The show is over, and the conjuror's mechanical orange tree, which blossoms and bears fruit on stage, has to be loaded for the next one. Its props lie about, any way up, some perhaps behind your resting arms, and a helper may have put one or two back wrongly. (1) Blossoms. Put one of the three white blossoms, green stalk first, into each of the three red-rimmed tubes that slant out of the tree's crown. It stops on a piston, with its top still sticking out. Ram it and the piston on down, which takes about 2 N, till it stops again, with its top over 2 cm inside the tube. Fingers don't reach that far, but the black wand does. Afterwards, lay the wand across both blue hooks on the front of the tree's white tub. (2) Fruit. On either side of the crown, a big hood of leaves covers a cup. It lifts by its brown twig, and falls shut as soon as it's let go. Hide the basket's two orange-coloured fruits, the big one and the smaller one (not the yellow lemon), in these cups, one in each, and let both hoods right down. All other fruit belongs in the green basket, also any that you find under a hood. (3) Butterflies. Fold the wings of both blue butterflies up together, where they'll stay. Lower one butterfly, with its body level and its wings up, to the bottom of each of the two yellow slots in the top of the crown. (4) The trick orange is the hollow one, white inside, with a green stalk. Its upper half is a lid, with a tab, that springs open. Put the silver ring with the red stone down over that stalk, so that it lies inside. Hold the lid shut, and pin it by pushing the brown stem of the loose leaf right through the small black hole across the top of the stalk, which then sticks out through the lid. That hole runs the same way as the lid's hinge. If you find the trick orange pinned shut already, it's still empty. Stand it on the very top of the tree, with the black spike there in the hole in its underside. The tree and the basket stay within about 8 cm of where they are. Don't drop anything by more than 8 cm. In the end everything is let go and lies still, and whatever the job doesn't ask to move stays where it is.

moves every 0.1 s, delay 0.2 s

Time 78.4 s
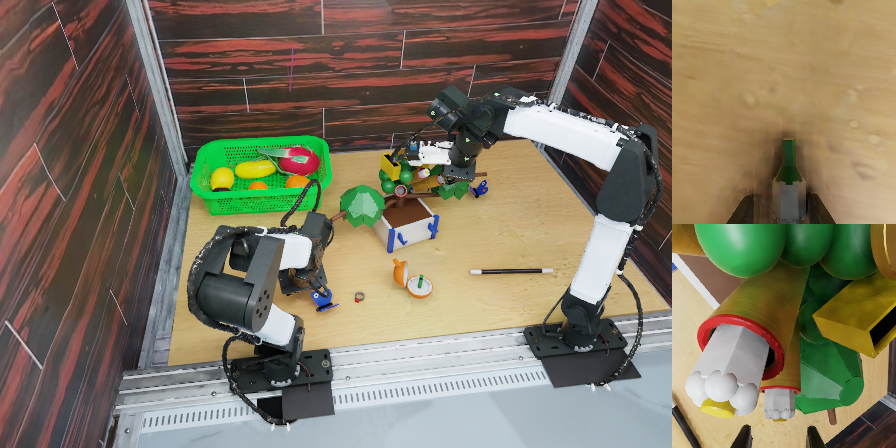C543 R565656453497590544516457589030 L478707414481589542594505533035

R503490496 L504501501
R503491496 L504502501500500497500
R503491496 L504501501
R503491496 L504502501
R503491496 L504502501
R503491497 L504502501
R502492497 L504502501500500497500
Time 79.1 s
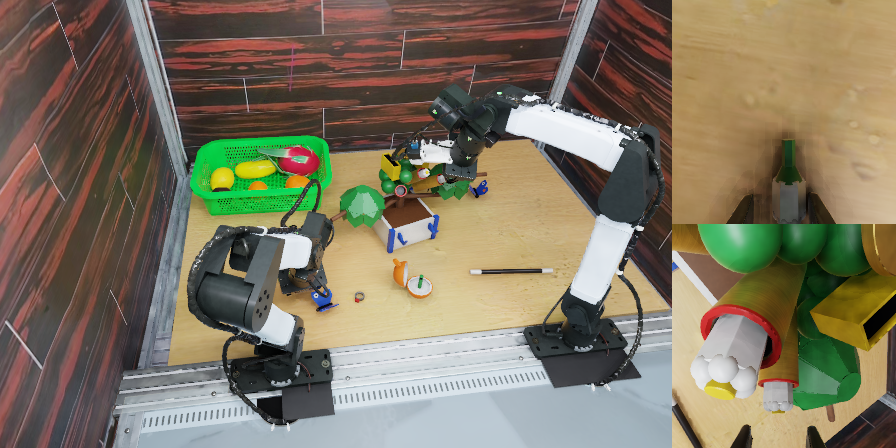C543 R565655453497590544516457589030 L478707414481589542594505533035

R501494498 L504501501500500497500
R501497498 L504501501
R500498499 L503501500
R500498499 L503501500
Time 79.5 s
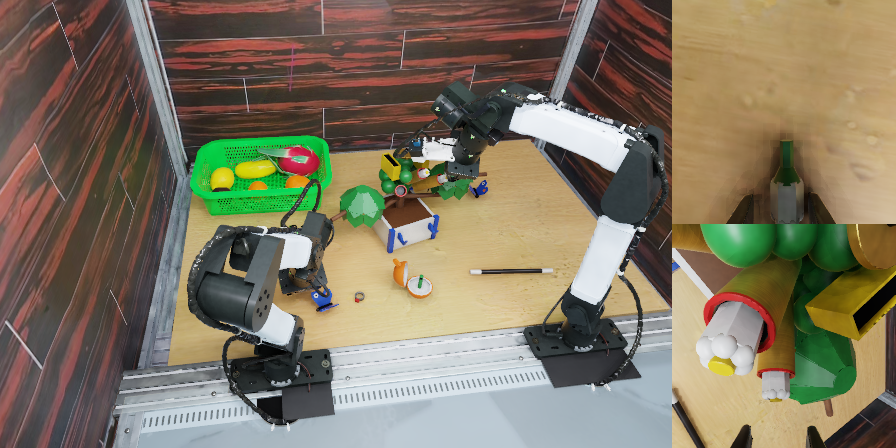C543 R566654453497589545517456588030 L479707415481589542594505533035

R500498499 L503501500
R500498499 L503501500
R500498499 L503501500
R500498499 L503501500
R500498499 L502501500
R500498499
R500498499
